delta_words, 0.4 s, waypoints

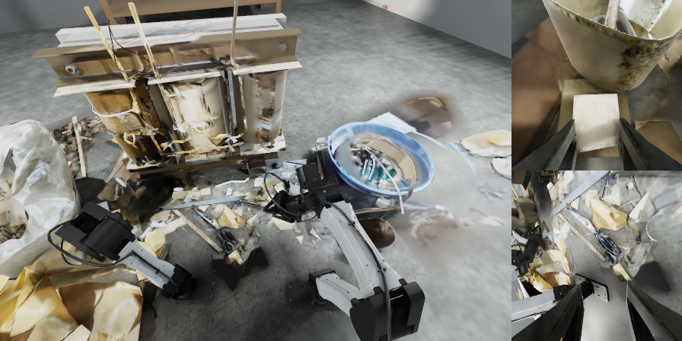R 48 621 330, -68 71 18, 71 70 -11, 40. L -605 802 401, -33 60 73, 91 -1 42, 37. Camera 829, -1 78 63, 100 1 0

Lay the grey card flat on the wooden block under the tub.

R near 1 tipaway 0 close 1 L right 1 down 8 near 1 cw 1 close 37
